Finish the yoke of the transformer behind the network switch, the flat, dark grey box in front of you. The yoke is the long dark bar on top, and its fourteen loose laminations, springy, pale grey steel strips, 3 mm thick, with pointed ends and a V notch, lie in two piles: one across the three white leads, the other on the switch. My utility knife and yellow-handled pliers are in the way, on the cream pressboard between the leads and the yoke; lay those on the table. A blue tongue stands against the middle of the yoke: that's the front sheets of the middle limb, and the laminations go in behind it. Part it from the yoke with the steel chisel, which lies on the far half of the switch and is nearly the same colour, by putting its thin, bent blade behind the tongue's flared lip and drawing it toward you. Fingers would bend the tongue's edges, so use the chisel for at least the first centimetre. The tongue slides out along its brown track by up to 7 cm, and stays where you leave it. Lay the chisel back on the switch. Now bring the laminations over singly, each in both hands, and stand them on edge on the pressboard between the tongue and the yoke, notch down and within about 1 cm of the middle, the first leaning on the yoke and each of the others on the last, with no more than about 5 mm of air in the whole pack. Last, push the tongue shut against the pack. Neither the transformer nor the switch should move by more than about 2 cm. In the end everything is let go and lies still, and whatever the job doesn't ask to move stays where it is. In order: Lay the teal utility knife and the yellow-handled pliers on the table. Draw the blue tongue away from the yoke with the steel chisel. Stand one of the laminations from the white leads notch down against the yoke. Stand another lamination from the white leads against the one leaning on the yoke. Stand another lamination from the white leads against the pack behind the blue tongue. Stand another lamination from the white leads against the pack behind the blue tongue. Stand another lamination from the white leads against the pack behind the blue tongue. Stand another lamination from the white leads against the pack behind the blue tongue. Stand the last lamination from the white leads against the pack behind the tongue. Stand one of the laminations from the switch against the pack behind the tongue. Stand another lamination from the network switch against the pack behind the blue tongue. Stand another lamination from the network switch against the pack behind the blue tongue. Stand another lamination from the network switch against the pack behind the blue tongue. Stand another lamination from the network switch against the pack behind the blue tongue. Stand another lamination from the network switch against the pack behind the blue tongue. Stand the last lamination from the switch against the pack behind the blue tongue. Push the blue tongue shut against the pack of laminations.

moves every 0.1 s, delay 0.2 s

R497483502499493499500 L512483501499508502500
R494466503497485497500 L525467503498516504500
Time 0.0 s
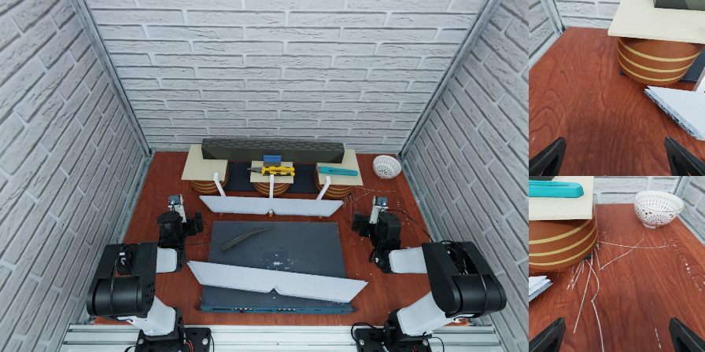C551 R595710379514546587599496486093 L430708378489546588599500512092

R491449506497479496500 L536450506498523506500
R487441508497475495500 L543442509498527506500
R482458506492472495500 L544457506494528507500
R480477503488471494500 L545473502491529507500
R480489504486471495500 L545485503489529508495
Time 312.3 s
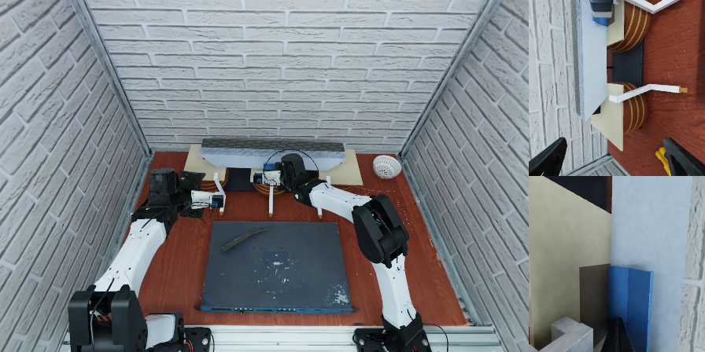C551 R512695419469550581499415553000 L454674380533556576497581441091

R503499501
R503499501
R503499501
R503499501
R503499501
R503499500
R503499500
R503491488
R502483475
R506475464500501500514
R502465453498497502513
R489463453498493504511
R491470451496491504540
R495483448492490503540
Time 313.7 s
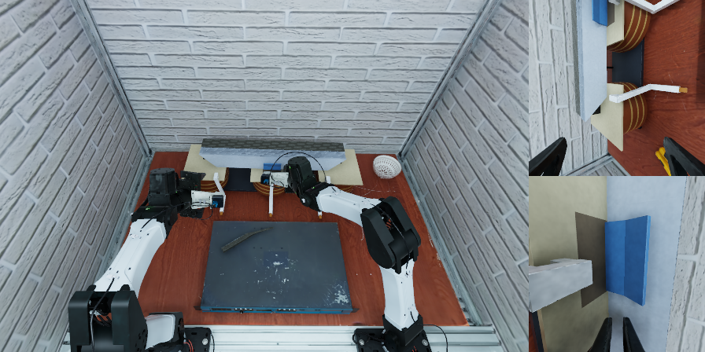C551 R524687414480546586504412548022 L454674380533556576497581441091

R500494442489489502524
R495496450490489502500
R496494450490488502539
R498494448489488502538
R503498444488488502521
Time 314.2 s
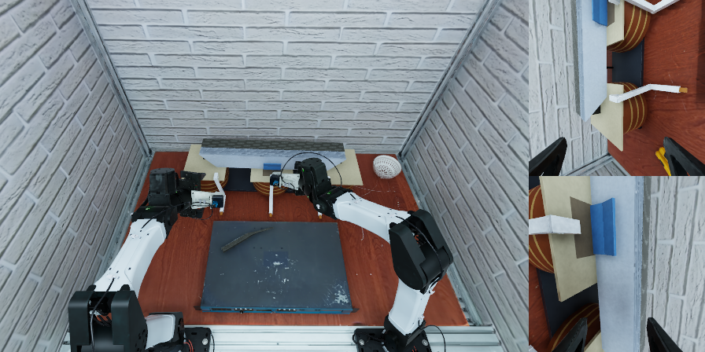C551 R530680405480546587505412547072 L454674380533556576497581441091

R499498449488488502500
R495500453489487502500
R492504456488487502500
R491510455487487501500
R489509458488487501500
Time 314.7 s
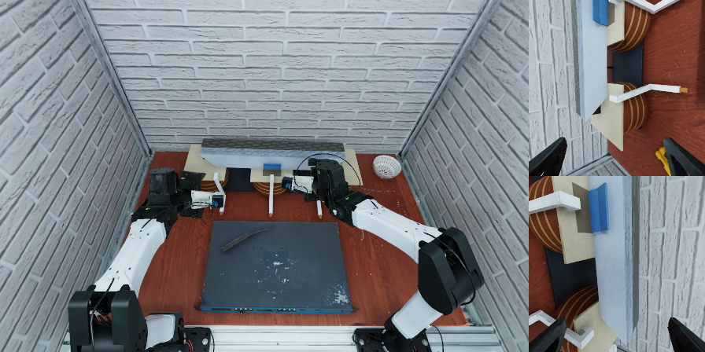C551 R540674396481548586505413549092 L454674380533556576497581441091

R487509460489487502500
R486509463489487502500
R485511464489487502500
R484510465489487502500
R484510465489487502500
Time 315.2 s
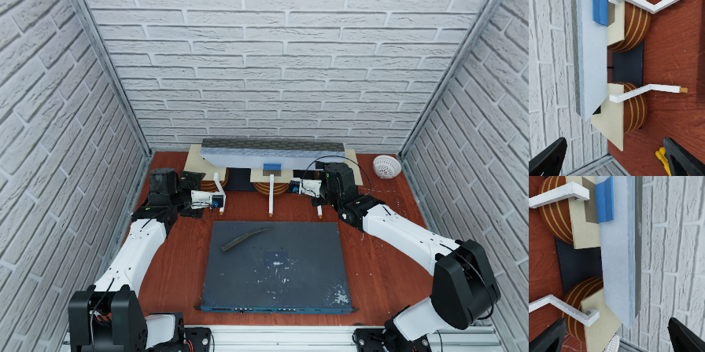C551 R543672392480549585505414551092 L454674380533556576497581441091

R484510465489488502500
R483511467490488502500
R481512469490488502500
R480514471490488502500
R480513472490488502500
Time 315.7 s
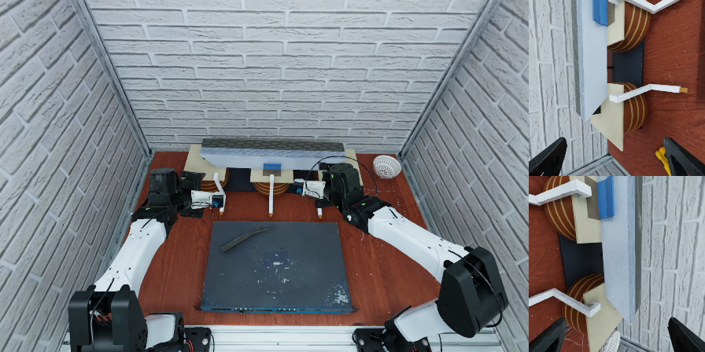C551 R545671389480550584505415552092 L454674380533556576497581441091

R479513472490488502500
R479513472490488502500
R482511476491489502500
R484510481493490502500
R488509487494493501500
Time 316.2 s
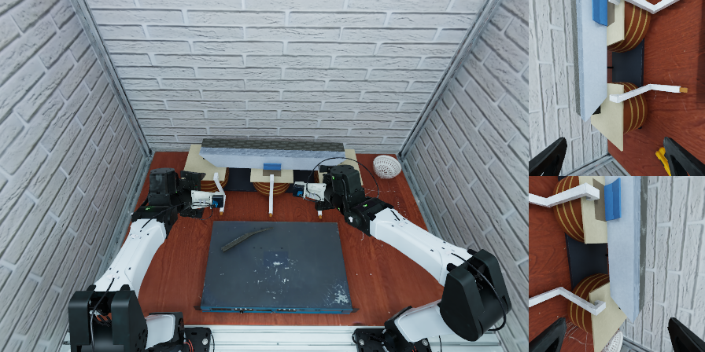C551 R543672385476553581503417556092 L454674380533556576497581441091

R493508492496496500500
R496504496
R498501500
hold
R501499502
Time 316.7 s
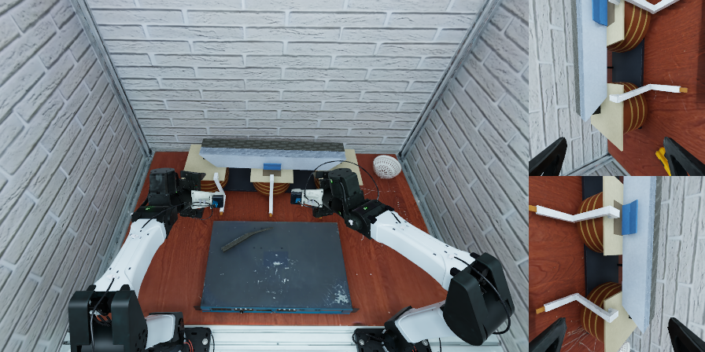C551 R540675382471557577501420560092 L454674380533556576497581441091

R501499502
R501499502
R501499502
hold
hold
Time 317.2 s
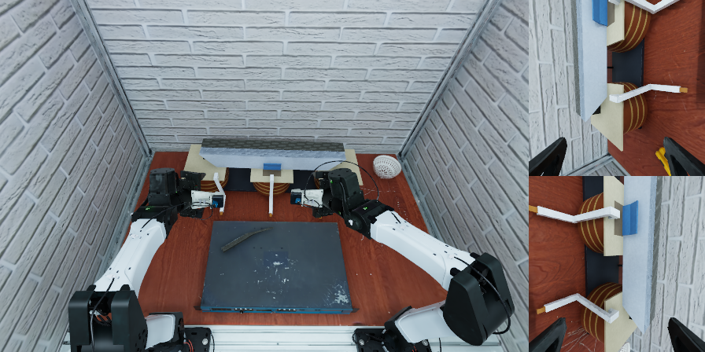C551 R540675382471557577501420560092 L454674380533556576497581441091

hold
hold
hold
hold
hold
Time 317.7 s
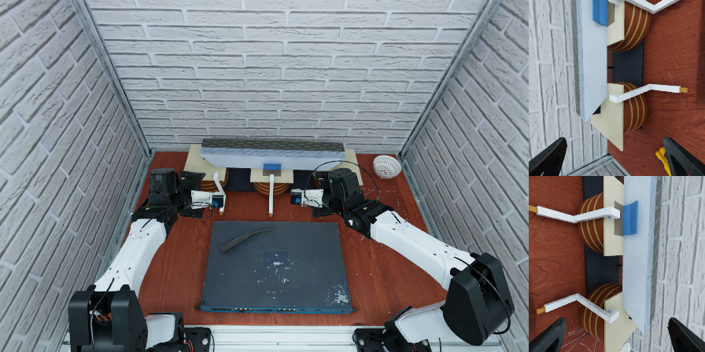C551 R540675382471557577501420560092 L454674380533556576497581441091

hold
hold
hold
hold
hold
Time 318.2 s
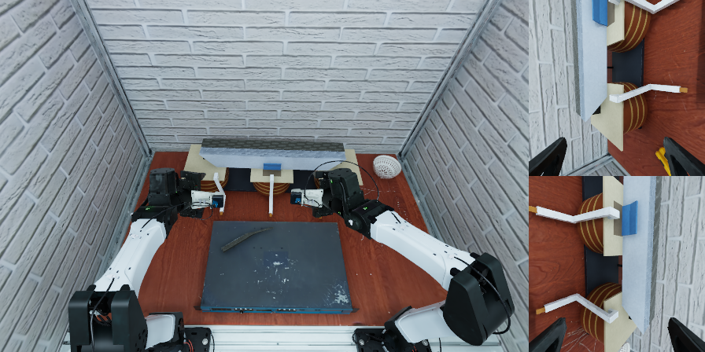C551 R540674382471557577501420560092 L454674380533556576497581441091

done
